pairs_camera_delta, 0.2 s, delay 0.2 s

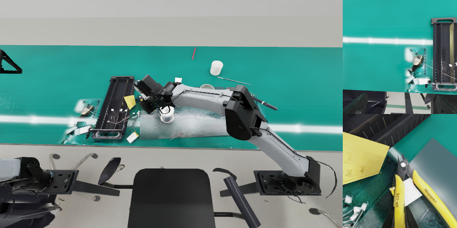R -119 -49 714, -42 6 90, 70 -61 37, 16. L -517 -134 430, 2 9 100, 100 1 -2, 95. Camera 597, -1 -53 -85

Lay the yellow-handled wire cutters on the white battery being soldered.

R: position x=+1 y=-1 z=-2 rotation rx=-0.1 ry=+0.0 rz=+0.0 grip=+11 | L: grip=+1
